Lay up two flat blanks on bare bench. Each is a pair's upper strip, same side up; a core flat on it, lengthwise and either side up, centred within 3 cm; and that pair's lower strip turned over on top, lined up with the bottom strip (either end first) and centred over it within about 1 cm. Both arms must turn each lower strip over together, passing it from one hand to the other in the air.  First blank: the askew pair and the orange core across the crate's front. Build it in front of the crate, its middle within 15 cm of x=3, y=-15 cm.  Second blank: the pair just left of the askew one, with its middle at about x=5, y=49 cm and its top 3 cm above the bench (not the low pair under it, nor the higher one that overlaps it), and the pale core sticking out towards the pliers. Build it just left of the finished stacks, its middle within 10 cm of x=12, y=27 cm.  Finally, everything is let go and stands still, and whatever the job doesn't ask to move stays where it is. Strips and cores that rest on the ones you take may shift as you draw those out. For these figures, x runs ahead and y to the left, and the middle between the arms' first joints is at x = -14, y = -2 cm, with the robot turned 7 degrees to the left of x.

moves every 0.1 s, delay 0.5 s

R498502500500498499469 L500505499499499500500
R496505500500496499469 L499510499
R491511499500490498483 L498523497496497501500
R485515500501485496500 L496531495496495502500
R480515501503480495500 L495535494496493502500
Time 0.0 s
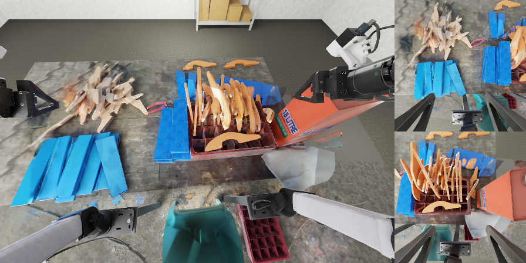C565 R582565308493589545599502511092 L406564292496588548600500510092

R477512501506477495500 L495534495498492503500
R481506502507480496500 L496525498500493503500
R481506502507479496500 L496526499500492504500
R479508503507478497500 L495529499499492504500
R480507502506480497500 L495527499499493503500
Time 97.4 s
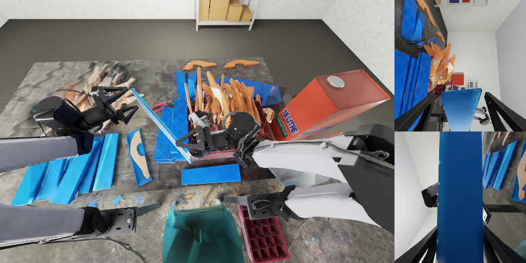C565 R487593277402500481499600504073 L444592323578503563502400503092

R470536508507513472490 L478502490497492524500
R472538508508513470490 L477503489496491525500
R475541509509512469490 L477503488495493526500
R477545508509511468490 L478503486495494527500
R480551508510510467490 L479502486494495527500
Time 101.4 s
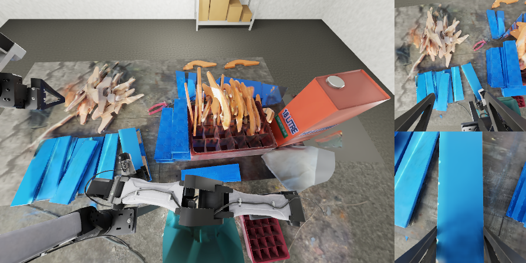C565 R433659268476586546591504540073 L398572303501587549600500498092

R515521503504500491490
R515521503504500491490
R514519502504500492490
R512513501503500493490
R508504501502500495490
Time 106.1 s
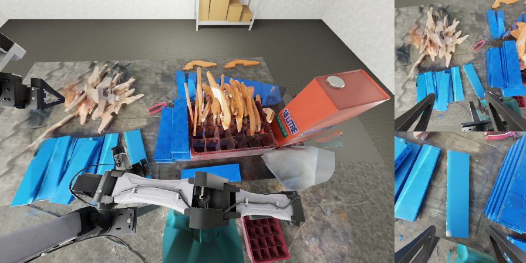C565 R438643271482585549591495541091 L398572304501587549600500498092

R498501500
R498501500
R498501500
R498501500
R498501500
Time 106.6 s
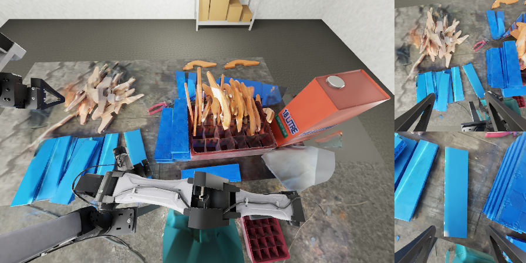C565 R439644271484586549591494541091 L398572304501587549600500498092

hold
hold
hold
hold
hold
hold
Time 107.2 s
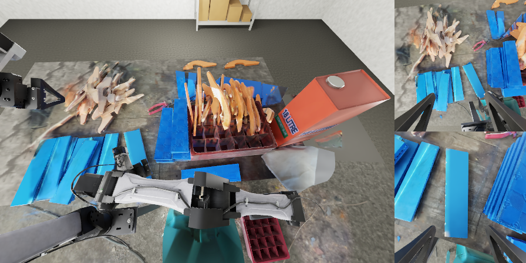C565 R438644271483585549591495541091 L398572304501587549600500498092

done
